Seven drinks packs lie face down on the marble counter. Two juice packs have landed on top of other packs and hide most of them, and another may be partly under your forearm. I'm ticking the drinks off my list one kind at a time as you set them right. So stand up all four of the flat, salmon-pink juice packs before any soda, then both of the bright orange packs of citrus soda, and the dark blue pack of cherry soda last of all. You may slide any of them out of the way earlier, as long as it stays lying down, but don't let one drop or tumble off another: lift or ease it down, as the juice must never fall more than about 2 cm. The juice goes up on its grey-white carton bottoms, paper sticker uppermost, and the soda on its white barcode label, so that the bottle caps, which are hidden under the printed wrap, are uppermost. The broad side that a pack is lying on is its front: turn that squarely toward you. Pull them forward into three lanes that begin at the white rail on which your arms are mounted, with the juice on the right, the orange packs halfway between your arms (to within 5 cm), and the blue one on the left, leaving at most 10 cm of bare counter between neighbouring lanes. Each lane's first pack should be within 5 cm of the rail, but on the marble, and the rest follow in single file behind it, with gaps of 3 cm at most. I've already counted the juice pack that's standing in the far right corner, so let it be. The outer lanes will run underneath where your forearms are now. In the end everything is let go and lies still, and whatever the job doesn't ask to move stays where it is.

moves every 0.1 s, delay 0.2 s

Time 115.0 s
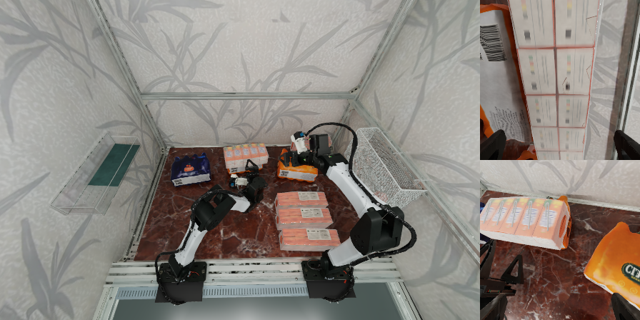C550 R555662391455563564589524539093 L510688398483505598500400505094

L496510517498501503500
L498514516497502503500
L499518515497502504500
L500521514496501504500
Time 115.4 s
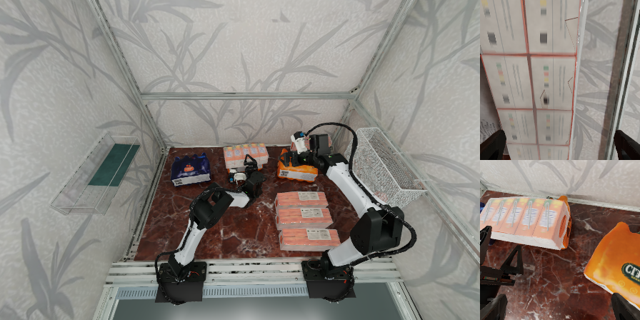C550 R555662391455563564589524539093 L509684403482503598497400502094

L498521514497501504500
L497521516497501504500
L496522517497501504500
L495522518497500504500
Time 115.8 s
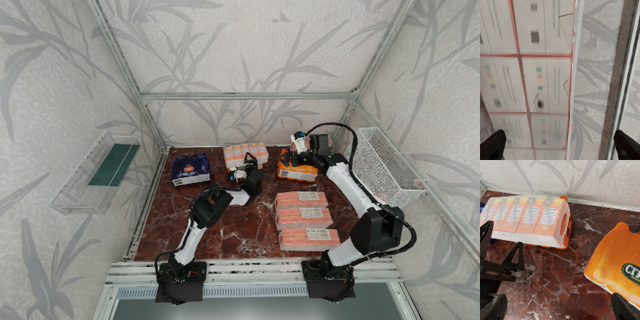C550 R555662391455562564589524539093 L509683406483503598498400503094

L495522516497500504500
L495522512497500504500
L495522509497500504500
L495522508497500504460
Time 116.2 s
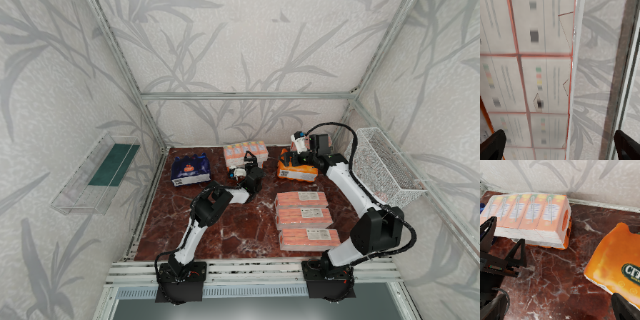C550 R555662391455562564589524539093 L509683408483503599498400502094

L495522508497500504460
L494520508498499503460
L494514506499499502460
L494510505499499502460
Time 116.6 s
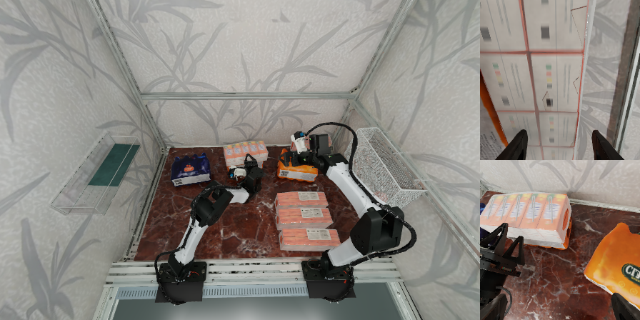C550 R555662391455562564589524539093 L510686409485504599499400504050

L494514502497499503472
L496515500496499504490
L498511499497499503500
L499508498497499502500
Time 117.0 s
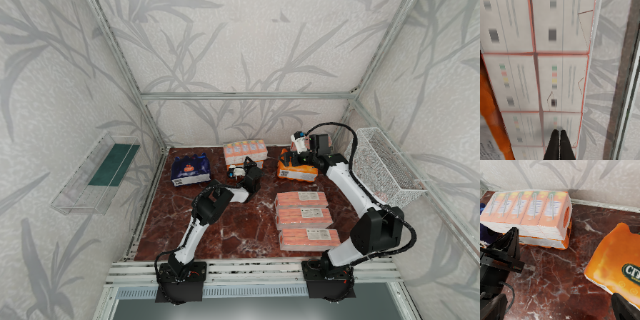C550 R555662391455562564589524539093 L509686411484503599499400503000

L499507498
L499505498
L499503498
L500501498
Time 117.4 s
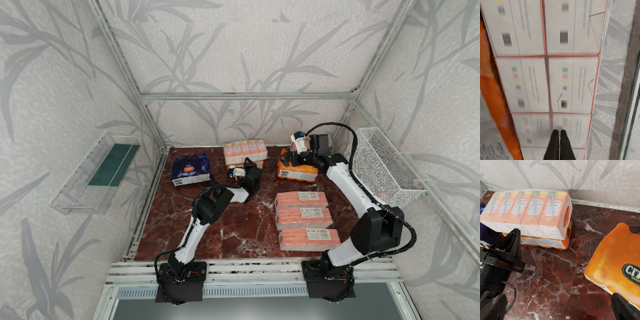C550 R555662391455562564589524539093 L508688411484505599501400505000

hold
hold
hold
hold
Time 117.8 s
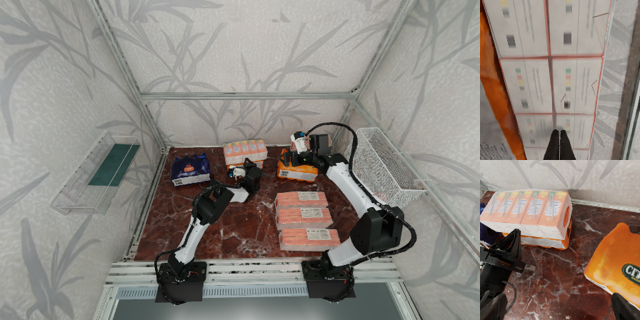C550 R555662391455562564589524539093 L508689411484505599501400506000

hold
hold
hold
L501499499
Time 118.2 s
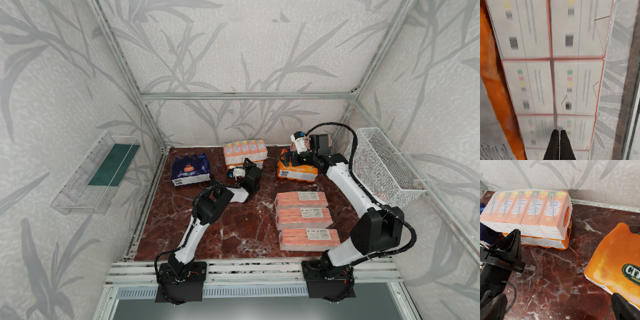C550 R555662391455562564589524539093 L508689411483506598501400506000

L502498499
L502498499
L502498500
L502498500
L502497500
L502497500
L502497500
L502497500
L502498500
L502498500
L502498500
L502498500
L502498500
L501498500
L502498491501501500517
L504498482501501500517
L504493470500501501540
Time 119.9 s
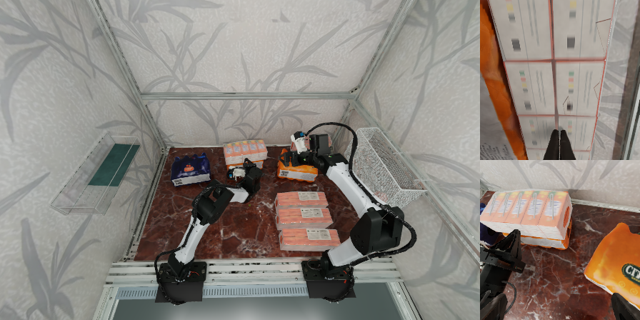C550 R555662391455562564589524539093 L507689411483506598501400506002

R500501501500499500500 L506481462500501501540
R495505508499496502500 L497468473493506508526
R490509516498494504500 L486462489485510515507
R487512523498492505500 L476468500477516522500
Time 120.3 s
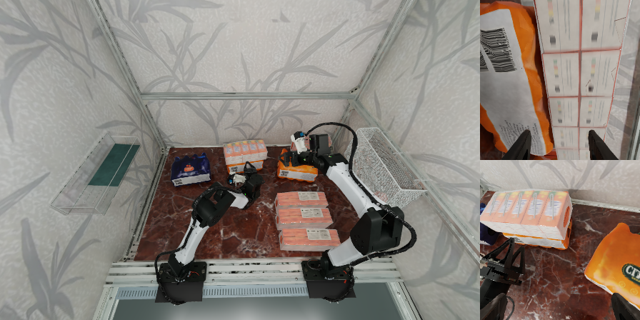C550 R555662391454562563588525540093 L509693402486509599506401510052

R486508526499491506500 L471483504470519527500
R485502526502490506500 L471500500466524531507
R484498525503490507500 L476507495463527532507
R483500525503489508500 L476504491464531530518
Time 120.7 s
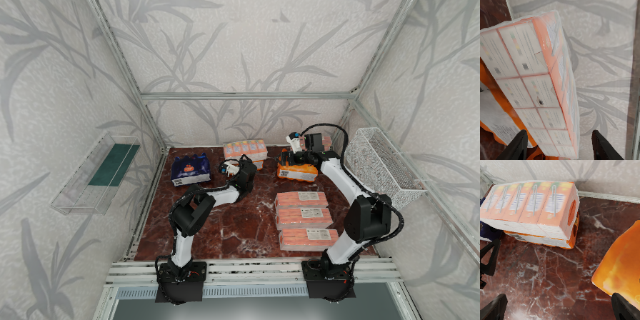C550 R551669397447564556585532543093 L502680402496525597522406525056

R483503525503489508500 L473497488466533528515
R483506526503488509500 L468495488469537526522
R483507526503488510500 L467495489471540524515
R482507526504488511500 L470497494476545519510
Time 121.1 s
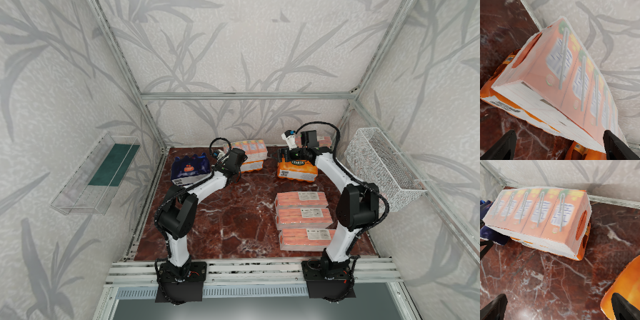C550 R546673404438560551578538550093 L493681405509555583553427543078

R482507526504488511500 L475501500480548514500
R479505524505489509500 L487512504484550506500
R478504523505491508500 L497518506488551500500
R476502518505493505500 L508515502493548491500
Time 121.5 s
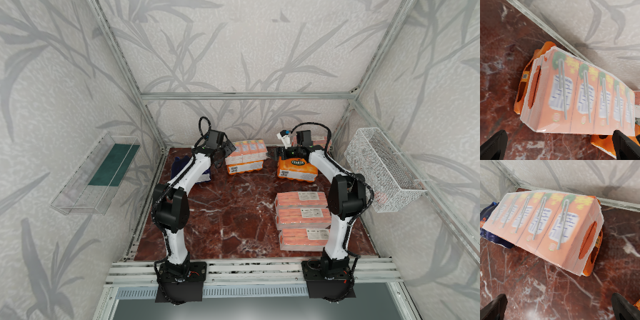C550 R541679412428554544568546557093 L480674410527571565577444530091

R476500516504495503500 L516505500497544485500
R480497510503496501500 L517498492499532487500
R485495505502497501500 L515493489500521491500
R493495502 L511492486499512495500
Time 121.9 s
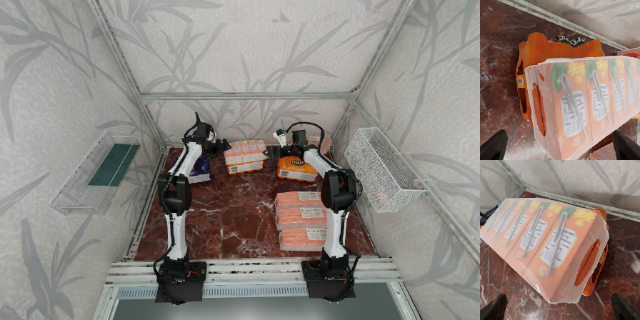C550 R536682418424549542564547561093 L479681416553573544580440502091

R497496502 L507491491500507497500
R497497502 L505492494500504498500
R497497502 L503494495499503499500
R497498501 L502495496
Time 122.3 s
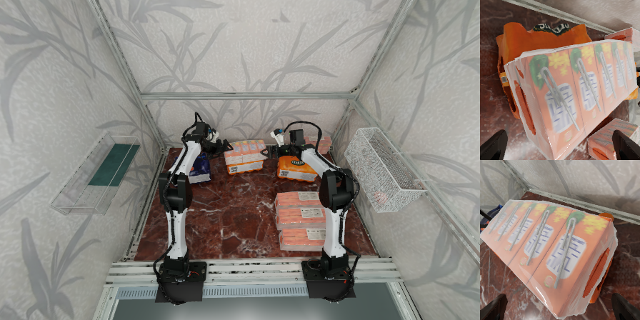C550 R534682418423549541563546563093 L481680414562570537577436493091

R498500500 L501497498
R498502499 L501502498
R498502499 L500504499
R498501498 L500503500
